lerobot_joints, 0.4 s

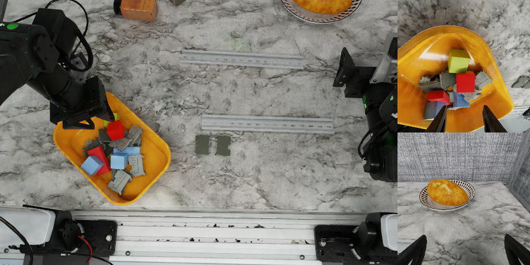R joints -2 88 12 66 0 1, 369 -314 111, 98 -3 -18, -3 -100 0, 92. L joints -7 88 63 -71 15 -22, 229 232 96, -12 -24 -96, 27 -94 20, 43. Camera 7 -6 712, 30 6 -95, 2 -100 -5
{"right_j1.pos": -1.6, "right_j2.pos": 88.4, "right_j3.pos": 12.4, "right_j4.pos": 65.9, "right_j5.pos": 0.4, "right_j6.pos": 0.6, "right_grip.pos": 100, "left_j1.pos": -7.0, "left_j2.pos": 87.7, "left_j3.pos": 63.4, "left_j4.pos": -70.6, "left_j5.pos": 14.8, "left_j6.pos": -21.9, "left_grip.pos": 46}

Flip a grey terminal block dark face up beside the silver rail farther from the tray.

{"right_j1.pos": -1.6, "right_j2.pos": 88.4, "right_j3.pos": 12.4, "right_j4.pos": 65.9, "right_j5.pos": 0.4, "right_j6.pos": 0.6, "right_grip.pos": 100, "left_j1.pos": -16.2, "left_j2.pos": 73.8, "left_j3.pos": 53.7, "left_j4.pos": -65.9, "left_j5.pos": 7.8, "left_j6.pos": -26.0, "left_grip.pos": 46}
